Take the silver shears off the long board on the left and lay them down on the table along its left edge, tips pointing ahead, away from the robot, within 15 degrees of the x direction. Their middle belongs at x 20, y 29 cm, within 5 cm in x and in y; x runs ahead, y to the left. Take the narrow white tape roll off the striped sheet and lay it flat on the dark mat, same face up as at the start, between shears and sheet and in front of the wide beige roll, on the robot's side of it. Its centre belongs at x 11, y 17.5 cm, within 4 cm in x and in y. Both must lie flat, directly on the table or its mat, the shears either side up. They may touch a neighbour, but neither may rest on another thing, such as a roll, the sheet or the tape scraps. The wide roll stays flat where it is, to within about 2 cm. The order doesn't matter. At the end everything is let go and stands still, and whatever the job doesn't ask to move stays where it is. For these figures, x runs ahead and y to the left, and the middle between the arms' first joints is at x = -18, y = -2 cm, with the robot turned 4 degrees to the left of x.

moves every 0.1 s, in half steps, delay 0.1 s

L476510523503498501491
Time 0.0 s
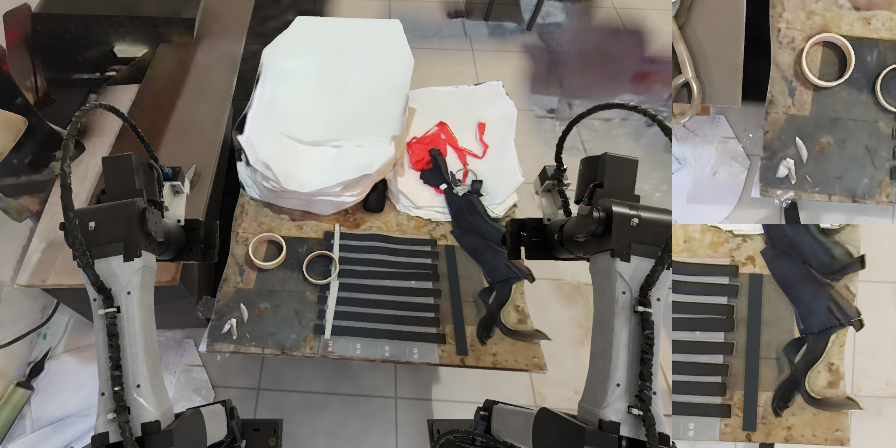C556 R586651344502588547600498500093 L438652342500589546600499502093

L452520546506498504491
L420534582509498508482
L400538610515498507486
L396536622520500510481
L399530624523502511488
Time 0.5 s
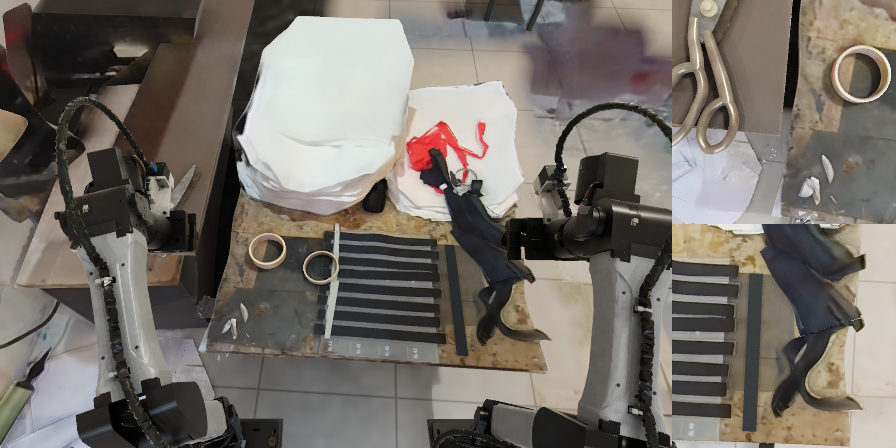C556 R586651344502588547600498500093 L426659351496589545600501507069

L415518610523504511487
L424508598523504511492
L442492577522504509493
L456480564522504509500
L473472545520504508500
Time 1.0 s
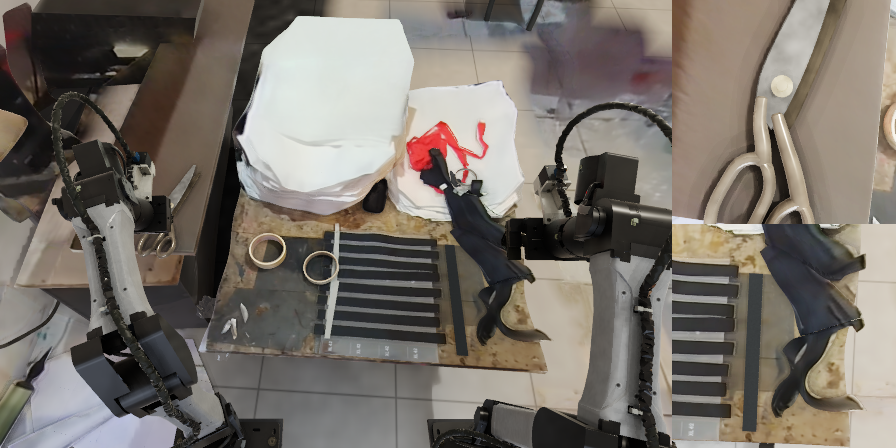C556 R586651344502588547600498500093 L412668366492587548600504508051

L484472533517504507500
L489474525514504504500
L491476522512504504500
L492478520511504502500
L492478520511504502500
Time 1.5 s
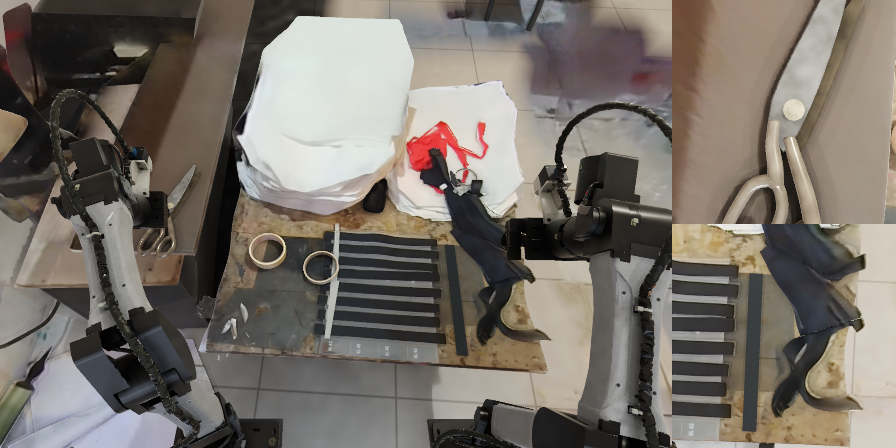C556 R586651344502588547600498500093 L410668369491585551600506508051

L491482516510502503500
L495490510507502502500
L498496505
hold
hold
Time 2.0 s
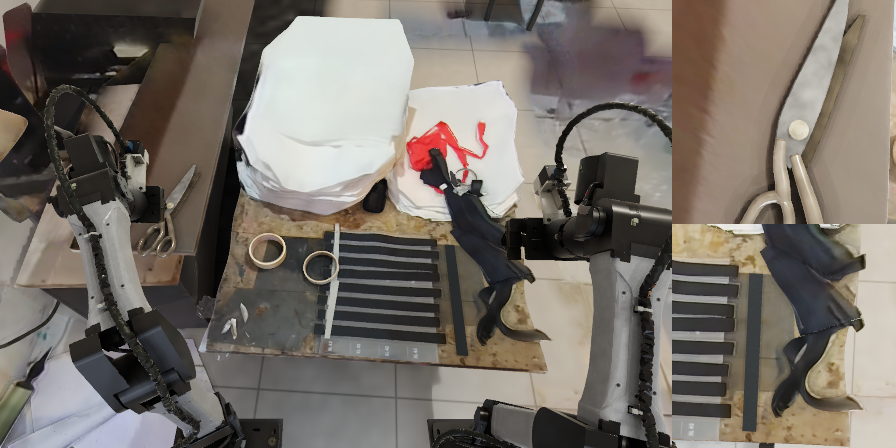C556 R586651344502588547600498500093 L409665371491582556600507507051

hold
hold
L501526508
L500550517
L499574522
L501584521
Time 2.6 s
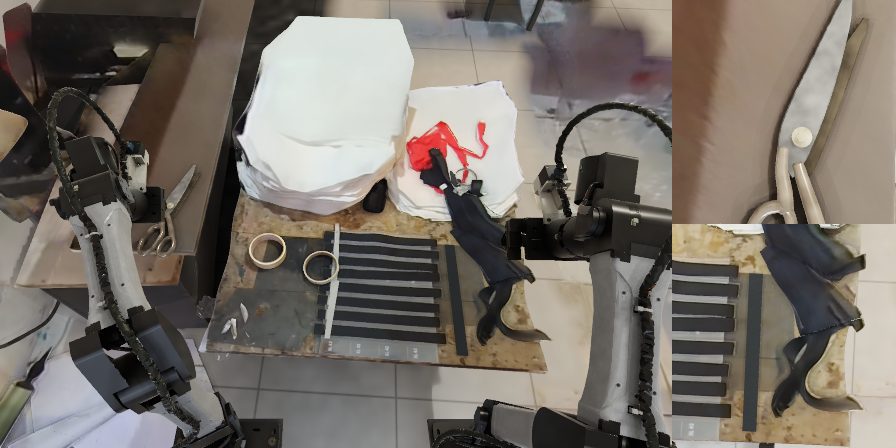C556 R586651344502588547600498500093 L408668373491582557600507507051

L500570519
L501556516
L502538512
L503530509
L504522505
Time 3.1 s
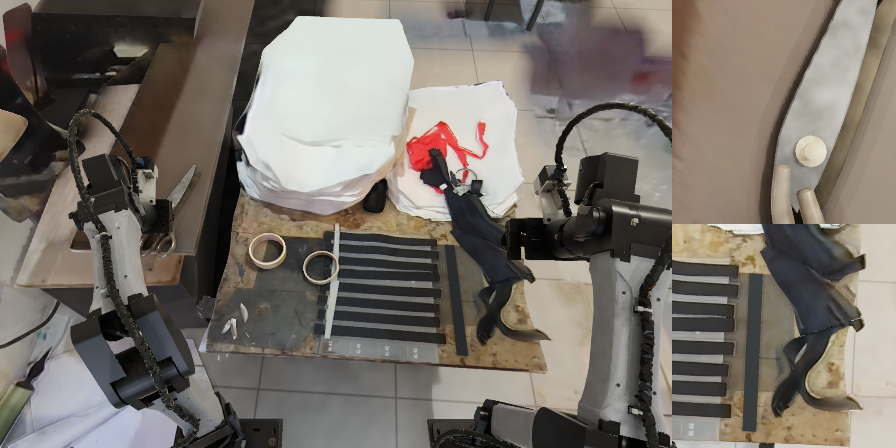C556 R586651344502588547600498500093 L407679375491582556600506506051

L507518502
L508518499
L509518497
L509518495495498498500
L509520495495498498500
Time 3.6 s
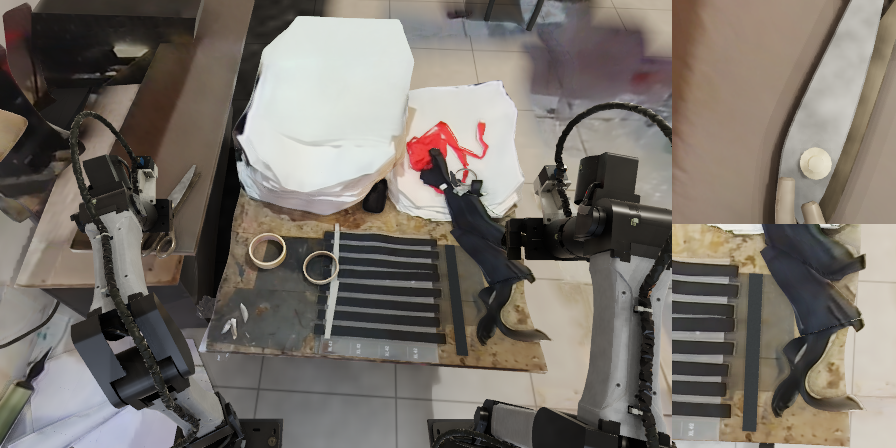C556 R586651344502588547600498500093 L407679376490581558600507506051

L507516496495498498500
L503510497
L499504498
L499502496
hold
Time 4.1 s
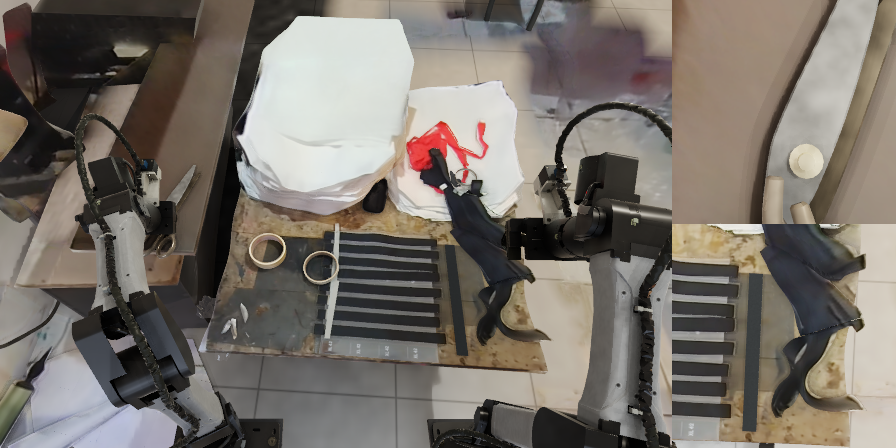C556 R586651344502588547600498500093 L408681376491582556600506507051

hold
hold
L501498497498500501460
L501496497498500501460
L499494498498500501468
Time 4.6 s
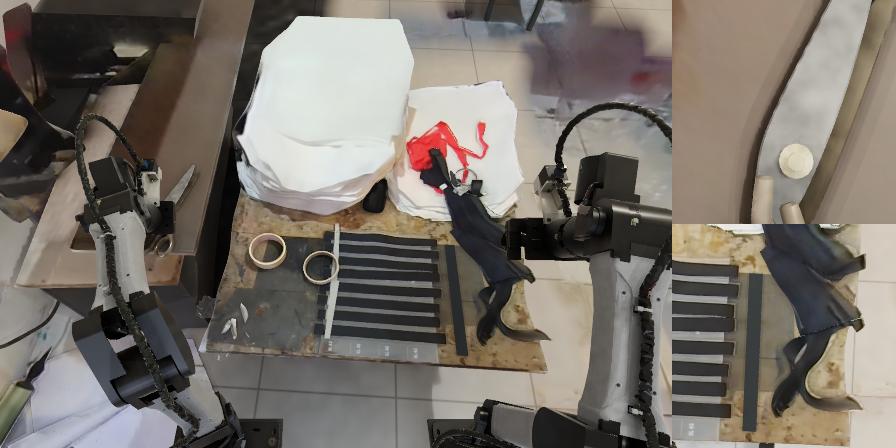C556 R586651344502588547600498500093 L408681376491582556600506507029

L499494496498500501474
L499492496498500501474
L499492496498500501474
L499466496
L499440496
L519408494
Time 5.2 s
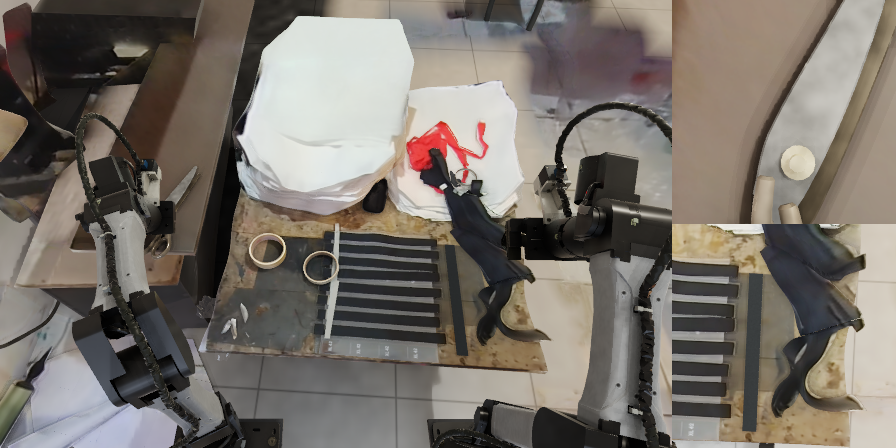C556 R586651344502588547600498500093 L408681375491584554600506507026

L538380493504498505490
L584394486507494508490
L618420474508488510490
L638442459507484508490
L636450451508478510490
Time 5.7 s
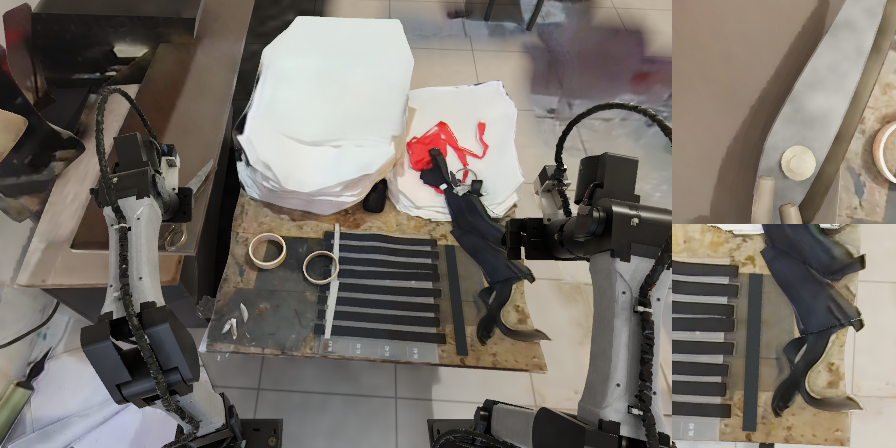C556 R586651344502588547600498500093 L424671373490586549599508506026

L613470459510472511490
L596492467510468511490
L541536484511470509490
L492566503515474507490
L455582522519478506490
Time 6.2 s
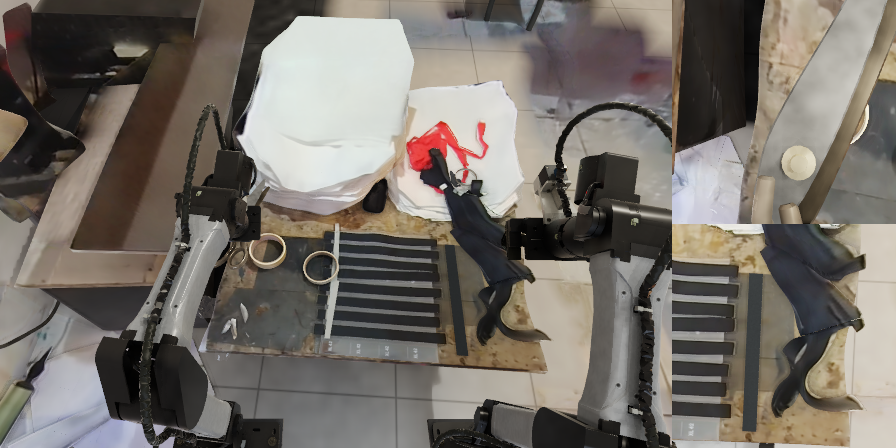C556 R586651344502588547600498500093 L450679364483589543599514510026

L445576542526484508490
L453560561534490505490
L458558569534494505490
L465550569532498506490
L470538565530500507490
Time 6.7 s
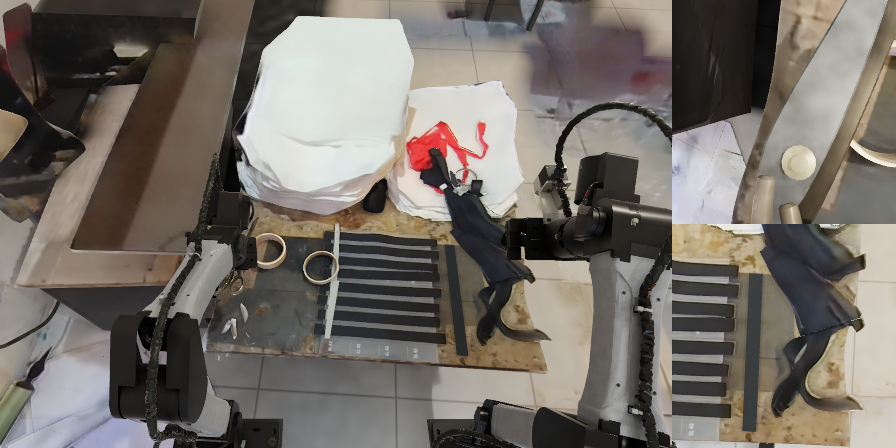C556 R586651344502588547600498500093 L443704363478589539597516518026

L476514559527502505490
L482494557527502505490
L486476551525502504490
L488470544522502503490
L489468536518500504490
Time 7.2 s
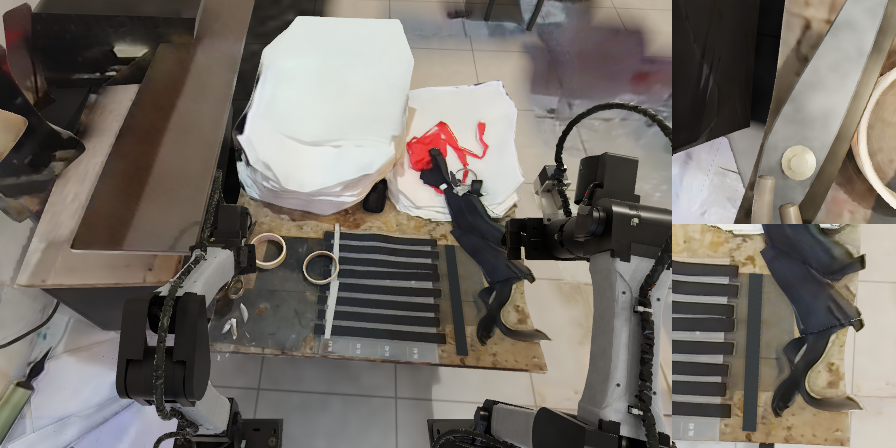C556 R586651344502588547600498500093 L440713367477587543597516519026

L490470531516500503490
L491472529516500503490
L490472527516500503490
L491474524514500504490
L494478519510500503490
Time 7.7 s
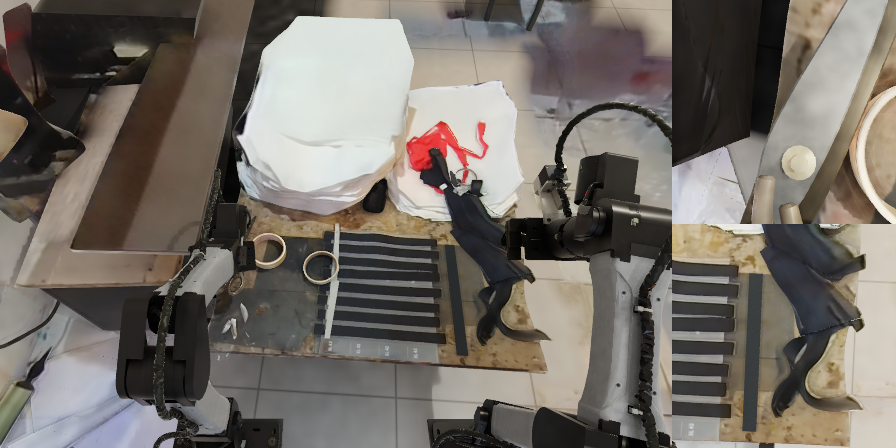C556 R586651344502588547600498500093 L439712369477585546597516519026

L496482512507500502490
L497484510
L496484508
L498486507
L498486505
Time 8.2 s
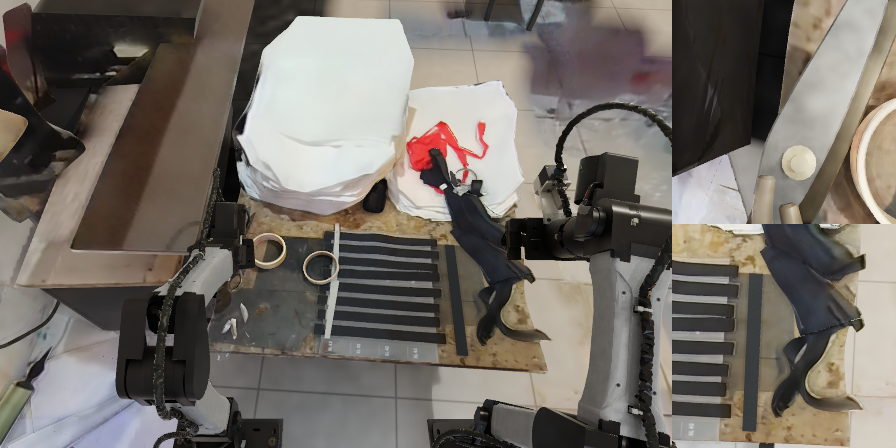C556 R586651344502588547600498500093 L439711370476584548597516519026

L498486505
L499488504
L499490504
L501496502
hold
hold
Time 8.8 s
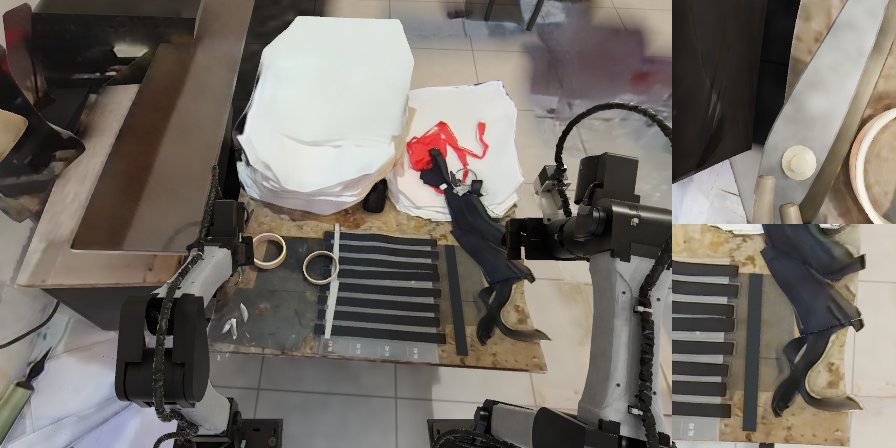C556 R586651344502588547600498500093 L439710371476583550597516520026

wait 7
L501522502498494494490
L501540508498488488490
L501558508498488488490
L502574506499490490490
L505572502499494492490
L505568496498498494490
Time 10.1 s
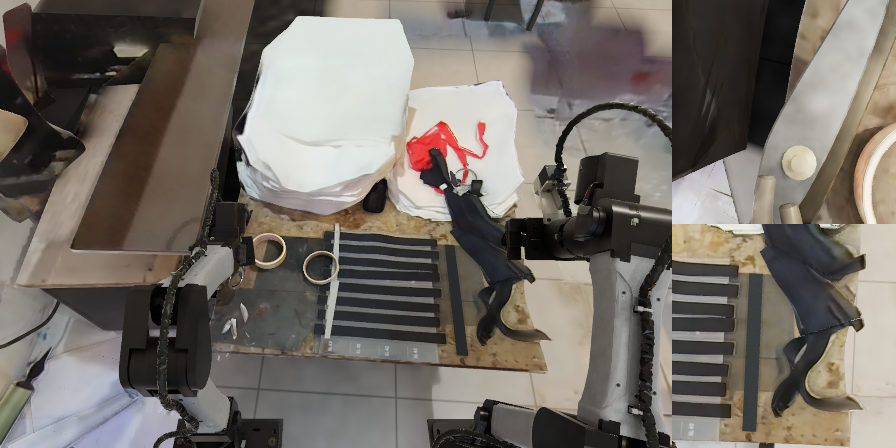C556 R586651344502588547600498500093 L438714373476584549596514524026

L507558496498498494490
L507550496498498494490
L506542494496498495490
L506536492496500495490
L507536489494500496490
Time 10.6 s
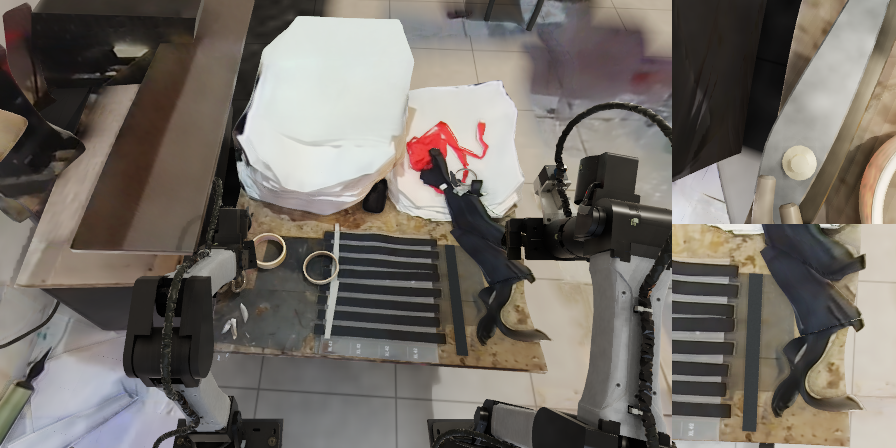C556 R586651344502588547600498500093 L438719374476583550596513526026

L506534487494500496490
L506536485492500496490
L506536485492500496490
L506532485492500496490
L505520490494500496490
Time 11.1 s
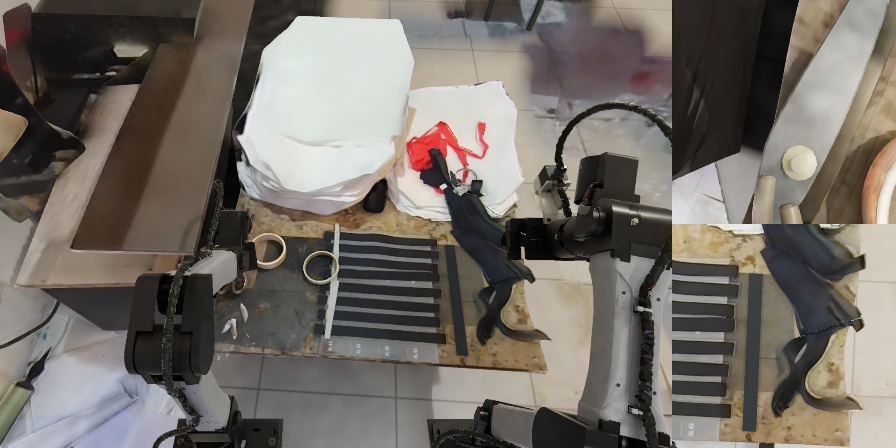C556 R586651344502588547600498500093 L438721373476584549596513525026

L505506496
hold
hold
hold
L500498500500500500518
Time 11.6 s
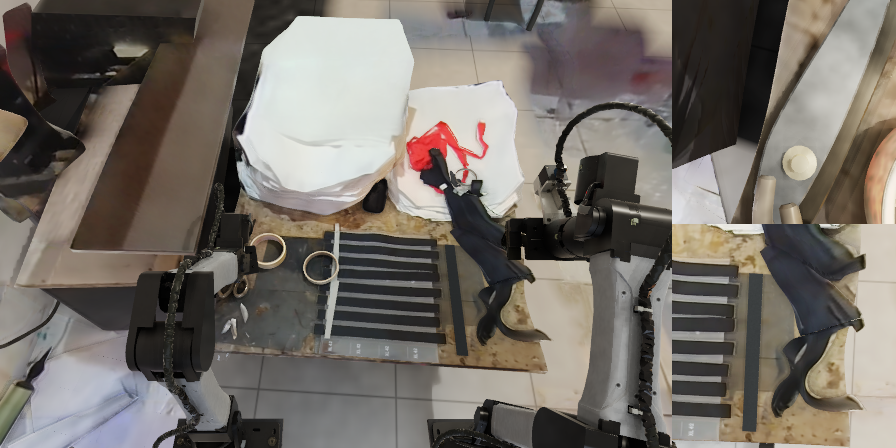C556 R586651344502588547600498500093 L439723372477585548596511525026

L500496500500500500518
L500496500500500500516
L500498494
L501476491
L502452489
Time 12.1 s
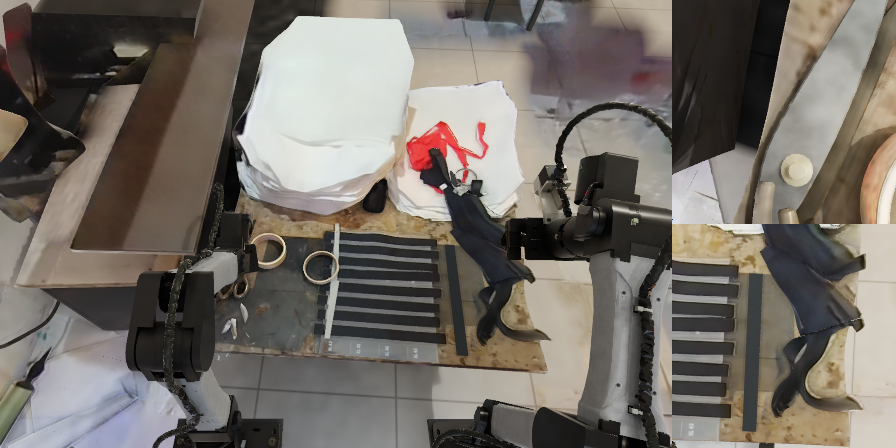C556 R586651344502588547600498500093 L439723373477584549596511526042

L537430483492508496500
L571424478489516493500
L615448465481526488493
L643478453471534484493
L644498444467534484491
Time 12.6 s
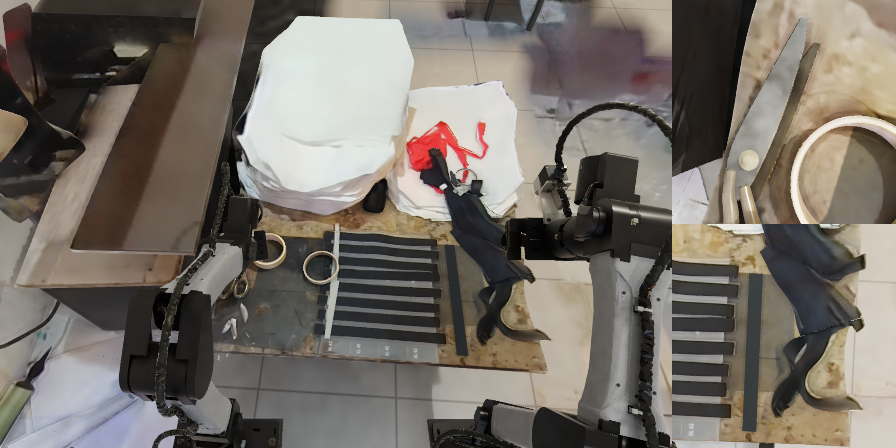C556 R586651344502588547600498500093 L451708375485583553598507517038

L634502446467532484495
L610504452470524487495
L591508456471520491500
L563516461475514494500
L543520464475512496500
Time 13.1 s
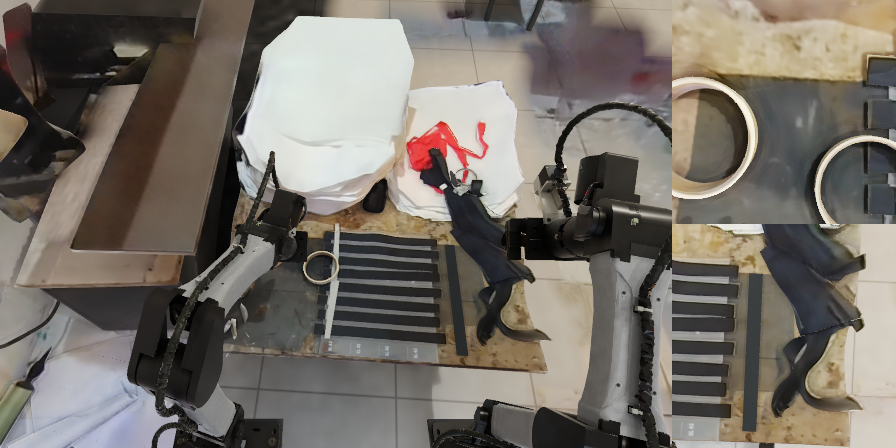C556 R586651344502588547600498500093 L476704370503588547600499497029

L521522468478506499500
L510520473484504501500
L505520477486502503500
L503518478486502503500
L501518478486502503500
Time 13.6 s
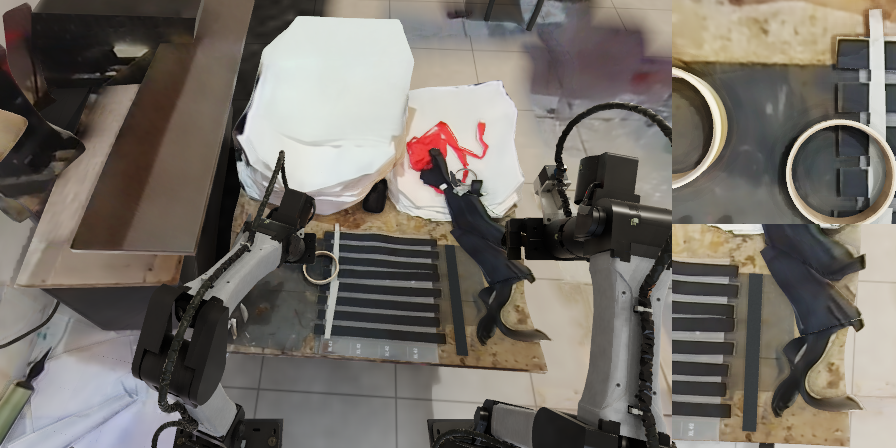C556 R586651344502588547600498500093 L480704369506590544600496494029

L499518479486502503500
L500516483488502502500
L501510489492502501500
L501504496
hold
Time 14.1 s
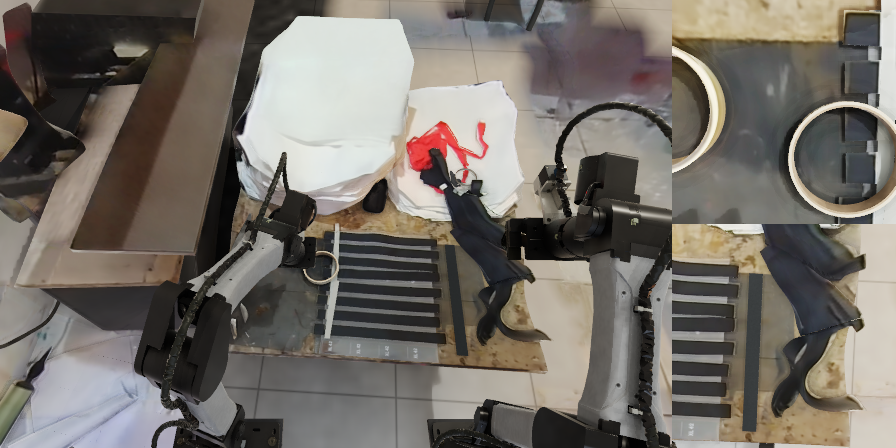C556 R586651344502588547600498500093 L479706366505592538600497494029

hold
hold
L504526507499500498500
L509552514498500494500
L510572518497500491500
L510580516499500490500
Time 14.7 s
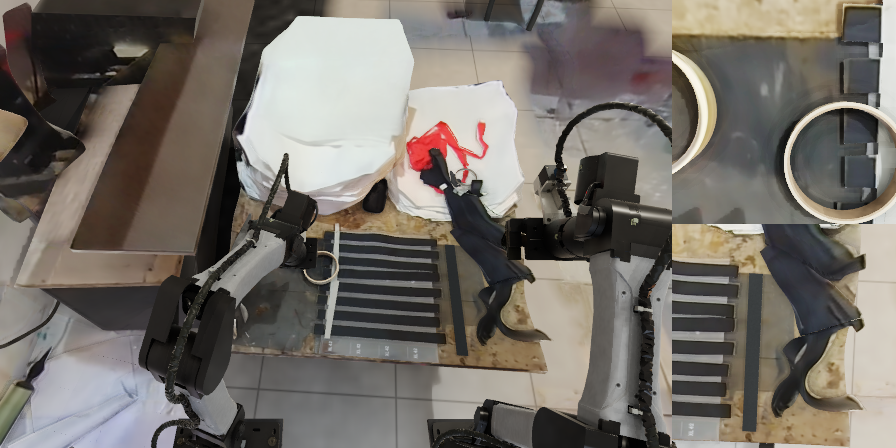C556 R586651344502588547600498500093 L481710367506593536600496493029

L508570510499500492500
L504558511504498492500
L500540513504498494500
L497532510505498496500
L494522506
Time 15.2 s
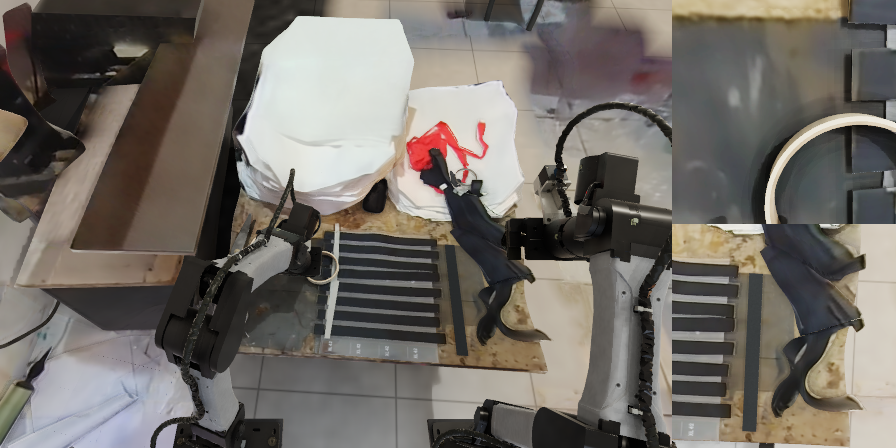C556 R586651344502588547600498500093 L483721368510594534599492492029

L492518503
L491514499
L489514498
L488514496
L490514495
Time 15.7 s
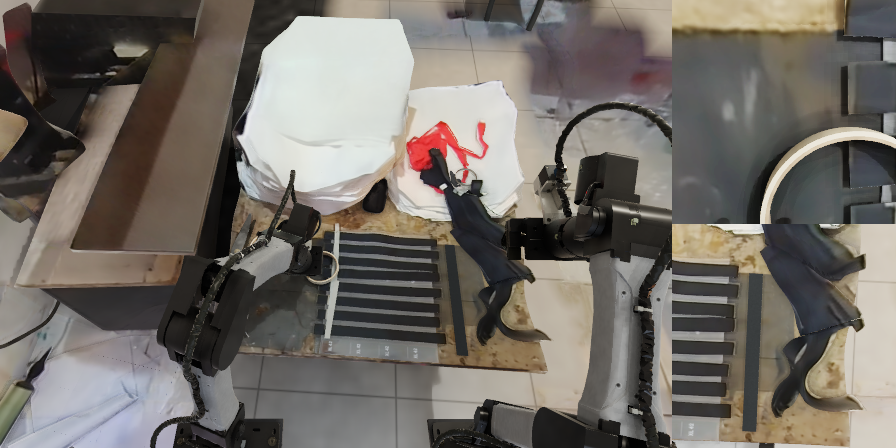C556 R586651344502588547600498500093 L483722369511593536599492492029

L492512496
L496506499
hold
hold
hold
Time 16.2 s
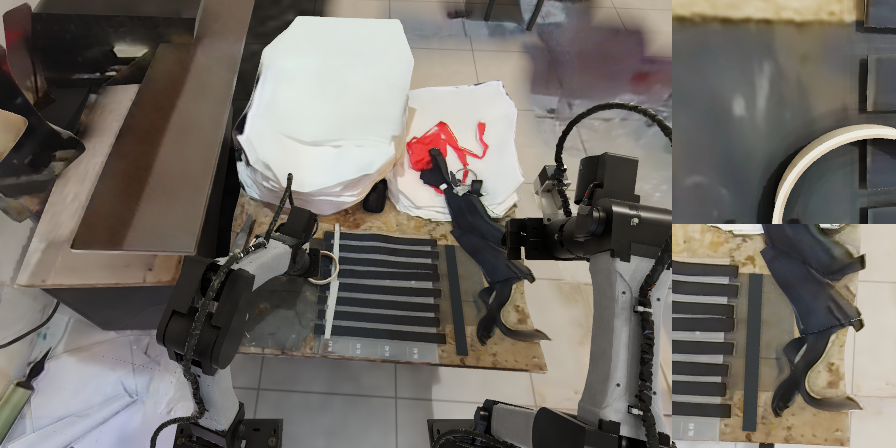C556 R586651344502588547600498500093 L482724369510593535599492493029

hold
L501498497500500500470
L499498498500500500470
L499496498500500500490
L502496499
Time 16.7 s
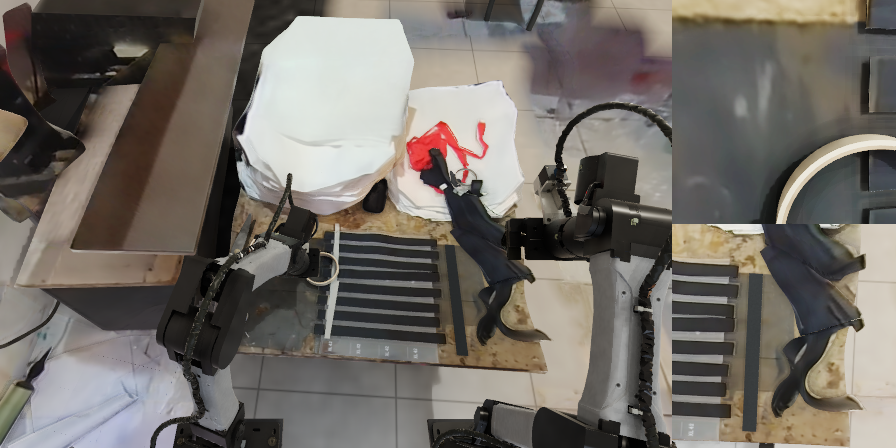C556 R586651344502588547600498500093 L482724369510593536599492493004

L502494499
L502494499
L496474495
L491454492
L488444489
L487434494
L494442500
